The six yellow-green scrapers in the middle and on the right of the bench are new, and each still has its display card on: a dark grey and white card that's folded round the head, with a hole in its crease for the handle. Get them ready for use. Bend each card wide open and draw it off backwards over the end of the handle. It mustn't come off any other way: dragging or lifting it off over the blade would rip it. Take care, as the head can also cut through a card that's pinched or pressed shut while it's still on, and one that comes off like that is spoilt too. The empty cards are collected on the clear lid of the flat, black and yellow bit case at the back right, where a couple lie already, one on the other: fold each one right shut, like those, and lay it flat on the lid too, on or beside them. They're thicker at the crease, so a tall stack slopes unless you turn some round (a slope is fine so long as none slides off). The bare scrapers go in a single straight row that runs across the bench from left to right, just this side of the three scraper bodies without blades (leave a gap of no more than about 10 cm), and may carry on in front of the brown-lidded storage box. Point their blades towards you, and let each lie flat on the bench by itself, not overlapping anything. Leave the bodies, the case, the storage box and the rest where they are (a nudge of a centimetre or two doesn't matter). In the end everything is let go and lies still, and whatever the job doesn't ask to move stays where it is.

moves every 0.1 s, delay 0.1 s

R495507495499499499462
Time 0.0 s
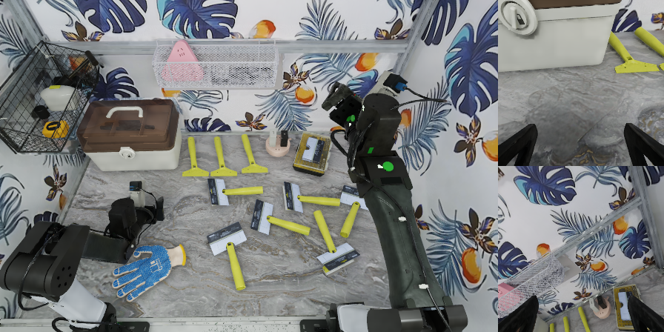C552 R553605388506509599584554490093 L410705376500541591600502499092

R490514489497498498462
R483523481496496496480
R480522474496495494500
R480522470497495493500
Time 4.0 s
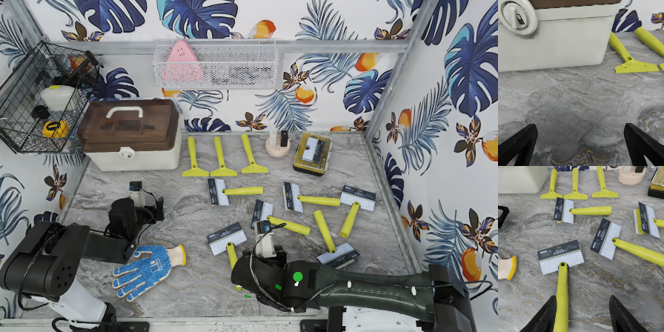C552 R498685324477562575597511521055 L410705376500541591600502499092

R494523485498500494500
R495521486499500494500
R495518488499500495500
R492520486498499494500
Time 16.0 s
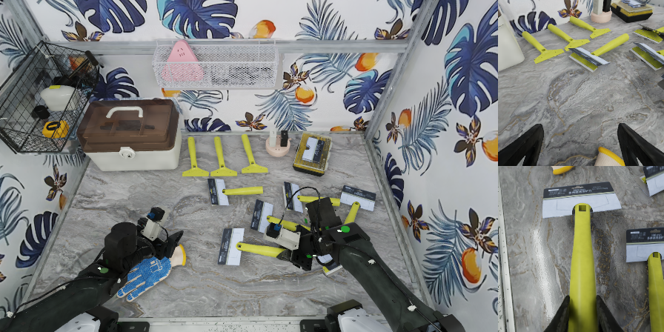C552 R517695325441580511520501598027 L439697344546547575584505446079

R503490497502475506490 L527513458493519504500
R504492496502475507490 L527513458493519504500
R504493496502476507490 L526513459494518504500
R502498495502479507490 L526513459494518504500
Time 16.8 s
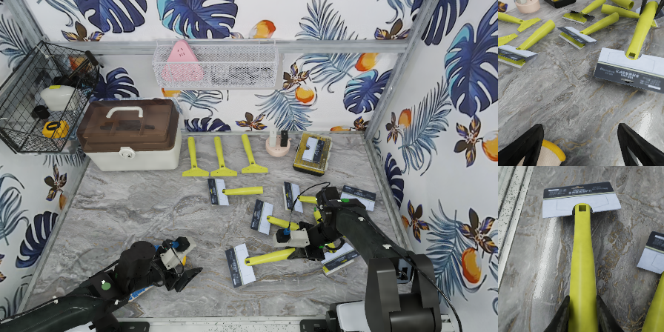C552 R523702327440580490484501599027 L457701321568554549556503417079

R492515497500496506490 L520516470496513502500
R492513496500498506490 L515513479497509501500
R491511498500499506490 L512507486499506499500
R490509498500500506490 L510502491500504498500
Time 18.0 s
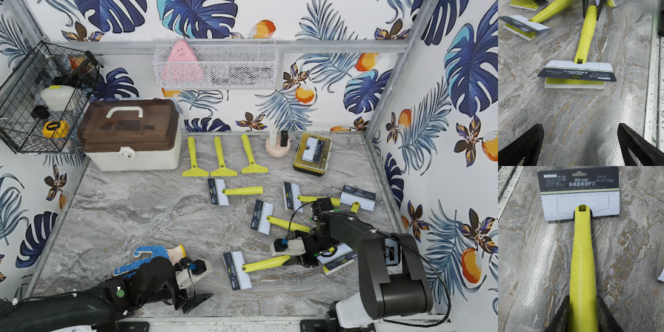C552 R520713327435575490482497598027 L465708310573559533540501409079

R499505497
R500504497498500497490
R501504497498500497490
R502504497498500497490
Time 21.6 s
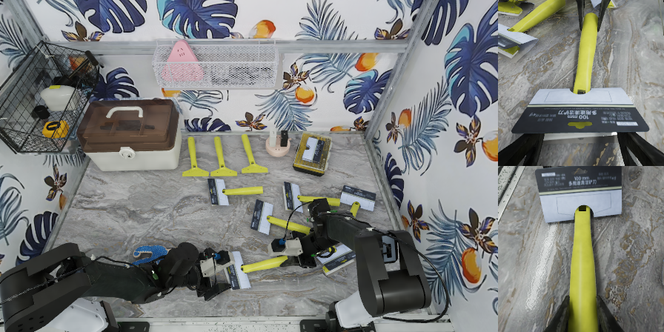C552 R519714326435575489482499598027 L481713319576559526532500405078

R502502501 L528484507
R502502501 L529490509
R502502501 L528499510
R502502501 L527502510
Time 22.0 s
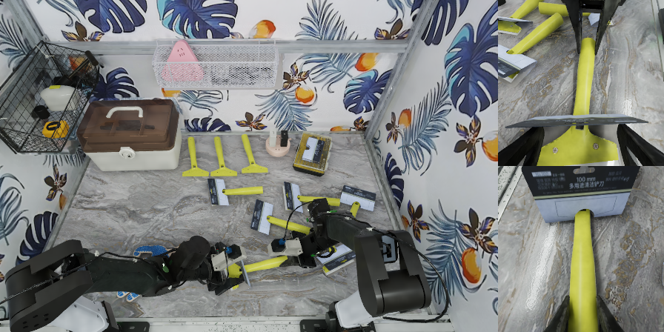C552 R519714326435575489482499598027 L489709321577559525531500405078

R502502501 L523501509
R502502501 L519499508
R502501501 L506500504499499505500
R502501501 L495501501497499511500
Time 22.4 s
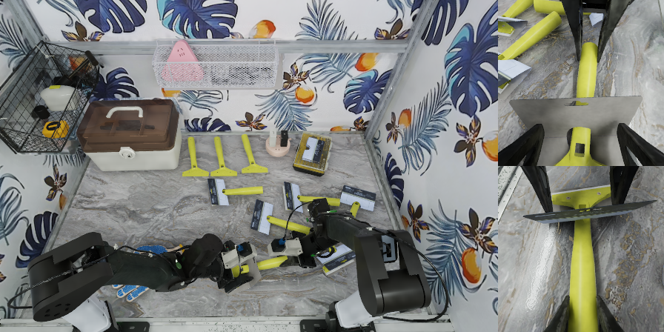C552 R519714326435575488482499598027 L494711322576561525531500405078

R502500501500500500490 L485505498495499518500
L478507495494499522500
R501499500500500501490 L481513495494500522500
R501498500500500502490 L484520496495501521500
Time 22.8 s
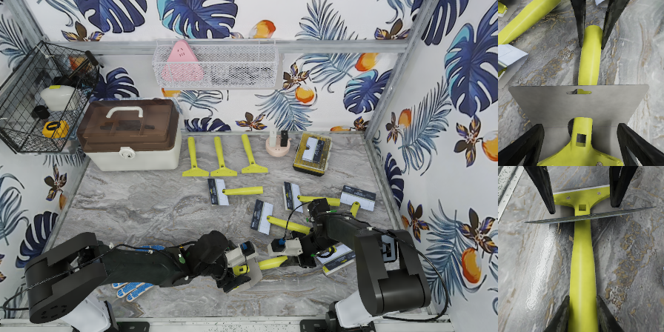C552 R519714326435575488482500598027 L491713322566572522533499405078

R500498500 L489525497496501518500
R499498500 L492529498496501516500
R494498499 L495521498497501511500
R490498499 L495516498498500507500
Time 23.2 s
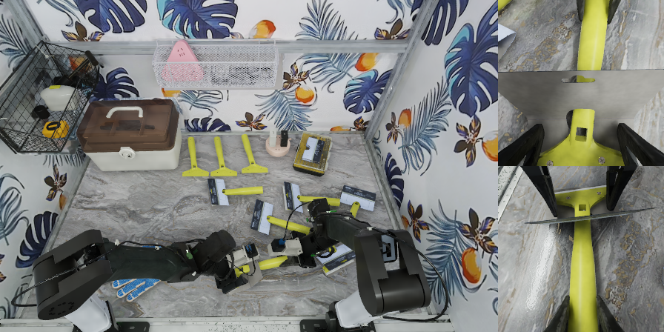C552 R519714326435575488482500598027 L490717322556580520532501405078

R486498498 L492516496498502505500
R483497497 L492514495498503502500
R485496497500501504490 L492514495499503502500
R484495497500502505490 L493512495499505499500
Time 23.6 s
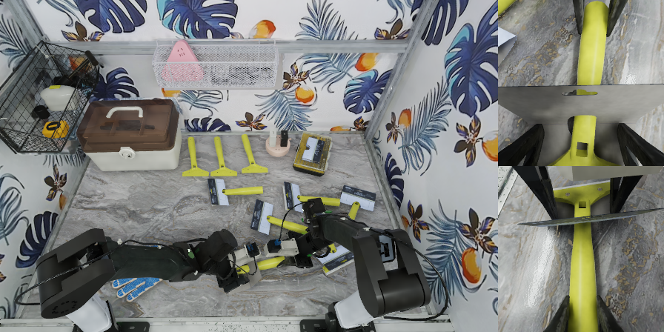C552 R516715326437577488481500598027 L491717322557580520532501405078

R484494496500502506490 L494511494499507497500
R483493497500501506490 L495509493500508495500
R484492497500501506490 L496508492500509495500
R484492498500501506490 L496507492500509495500
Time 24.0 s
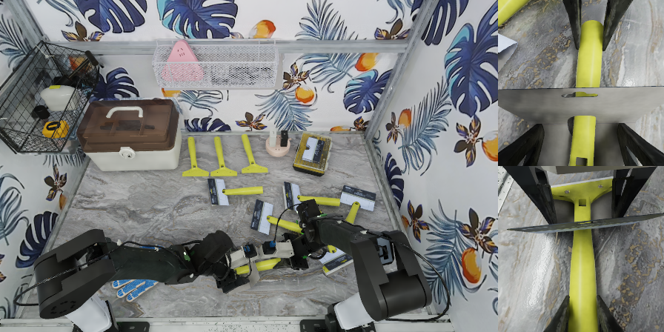C552 R513715325438577488481500598027 L491717322564574520529501404078

R484492498500501507490 L496506491500509495500
R484492498500501507490 L497505491499509496500
R486492498501500507490 L497505492499508499500
R488492499501500507490 L497506493499506501500
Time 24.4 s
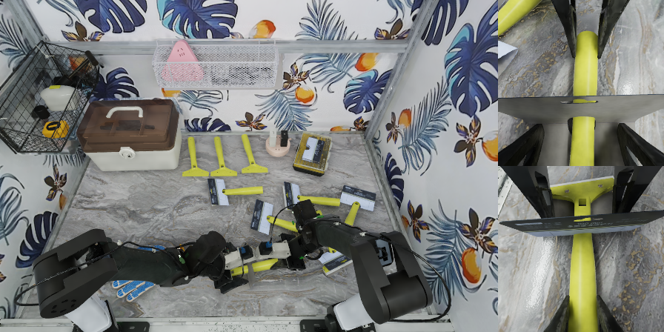C552 R511715325438578488482500598027 L490717322569570518525501403078

R490492499501500508490 L497506494499505501500
R490492499500500508490 L497506494498504501500
R491492499500500508490 L497506494498504501500
R491492499500500507490 L498506494498504502500
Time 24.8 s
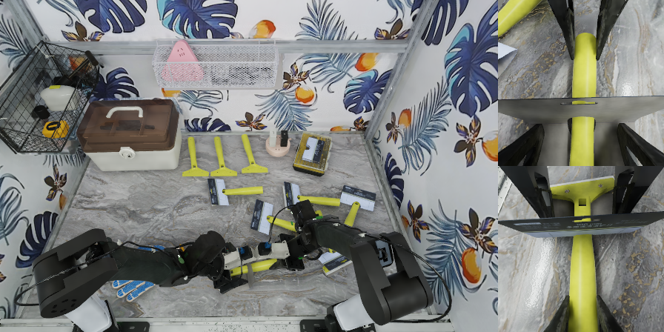C552 R511715325438578489482500598027 L490717322570569518524501403078

R491492499500500508490 L497506494498504502500
R491492499500500508490 L497506494498504502500
R491492499500500508490 L497506494498504502500
R491492499500500508490 L497506494498504502500
R491492499500500508490 L497506494498504502500
R491492499500500507490 L498506494498504502500
R492493499500500507490 L498506495498503502500
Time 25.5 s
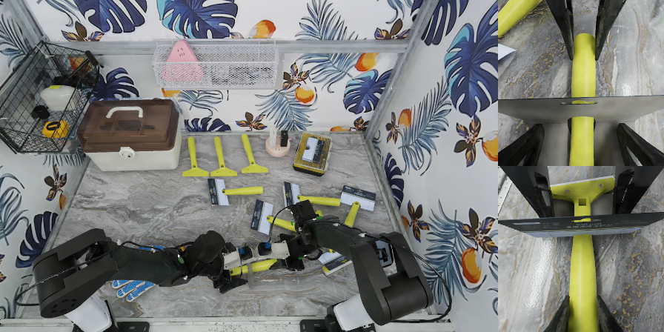C552 R511715325438578489482500598027 L490717322570569518523501403078

R492493499500500507490 L498506495498502502500
R492493499500500506490 L498506495498502502500
R492493499500500506490 L498506495497501502500
R493493498500500506490 L498506496497501502500
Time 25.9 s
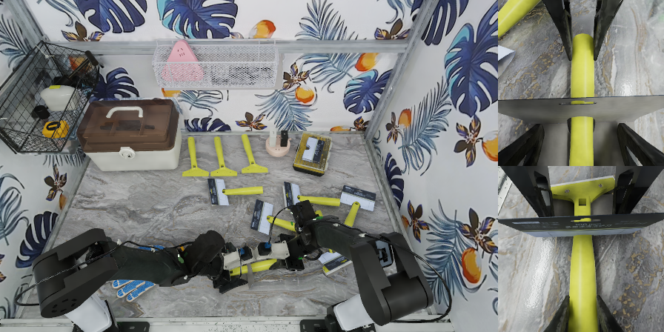C552 R511715324438578489482500598027 L490717321570569517522502402078

R493493498500500506490 L498506496497501502500
R493493498500500506490 L498506496497501502500
R492493499500500506490 L498506496498501502500
R492492499500500506490 L498506496498501502500
R492492499500500506490 L498505496498501502500
R493493499499500506490 L498505496498501502460
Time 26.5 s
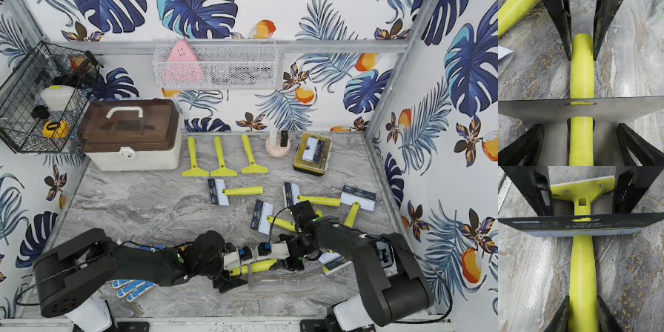C552 R511715324438578489482499598027 L490717321570569517521502402078

R493493499500500507490 L498505496498501502460
R493493500500500507490 L497505498498500502460
R493493500500499507490 L497506498498499502460
R493493499500499507490 L497506498498499502469
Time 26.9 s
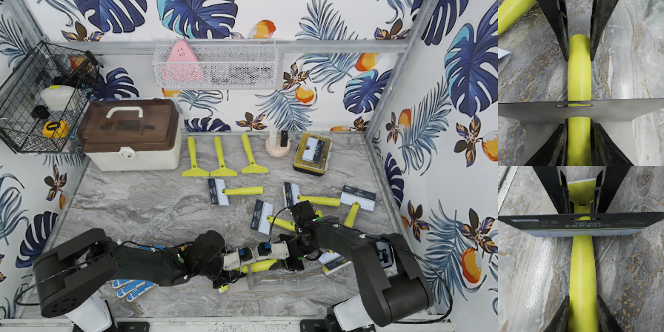C552 R511715324438578489482500598027 L491717321571569515520501402027

R493493500500500506490 L497506498498499502477
R493492500500500507490 L497505498498499502478
R493492500500500507490 L497505497498499502478
R493492500500499507490 L497505497498499502490
R493492500500499507490 L497505497498499502490
R493492500500499507490 L497506498498499502490
R493492500500500507490 L497506498498499502490
R493492500500500507490 L497505498498499502490
R493493500500500506490 L497505498498499502490
R493493500500499506490 L497505498498499502490
R493493500500499506490 L497505498498499502490
R493492500500499506490 L497505498498499502490
R493492500500500506490 L497505498498499502490
R493492500500500506490 L497505498
R493493500500500506490 L497505498
R493493500500499507490 L497505498
R493492500500499507490 L497505498
R493493500500499506490 L497505498
R493493500500500506490 L497505498
R493493500500500506490 L497505498
R493492500500500506490 L497505498
R493492500500499506490 L497505498
R493493500500499506490 L497505498
R493493500500499506490 L497505498
R493493500500500506490 L497505498
R493492500500500506490 L497505498
R493492500500500506490 L497505498
R493492500500499507490 L497505498
R493492500500499507524 L497505498
R493493500500499506524 L497505498
R493492500500500506522 L497505498
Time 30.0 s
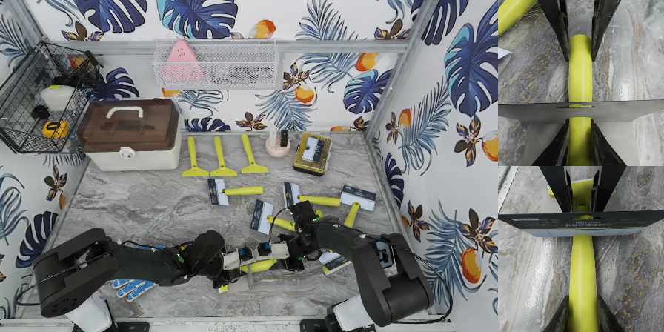C552 R511715324438578489482500598050 L490717321571569515520501402023

R493492500500500507500 L497505498
R493492500500500507500 L497505498
R493493500500499507500 L497505498
R493492500500499507500 L497505498
R492492499500499507500 L497505498
R494490500500500506500 L497505498
R496489500499500507500 L497505498
R504479501500500507500 L497502498
R511470502500500507500 L497500498
R511456502503503508500 L497488498
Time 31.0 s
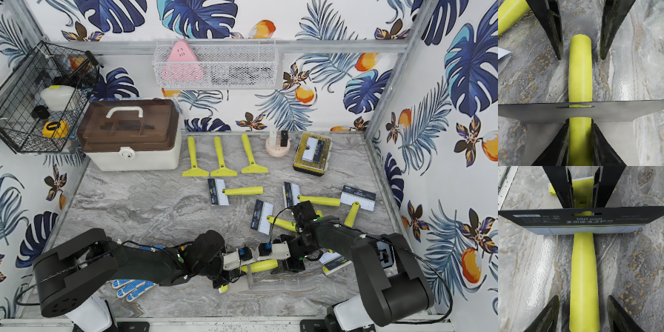C552 R514715324439578489484501599050 L490717321571569515520501402023

R506445502507506510500 L498476498
R497439496510511512500 L498460500
R491438493511515513500 L500446503501498499490
R488439492510519514500 L503434517503493496490
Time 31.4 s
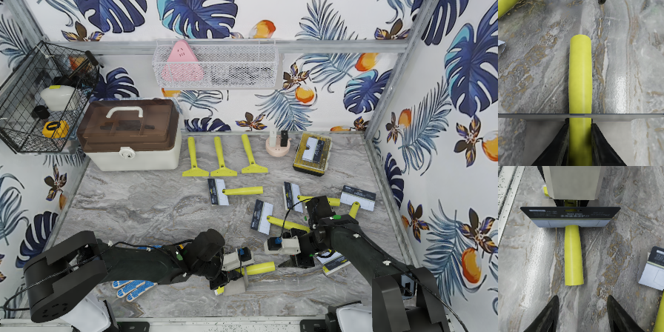C552 R516702326436577503491488599050 L488715319566574512520497402023

R487444490508521515500 L504428528505488493490
R486450492506521515500 L499438541506481493490
R486453496507522514500 L494451550507476493490
R488465501504517512500 L494464544507479494490
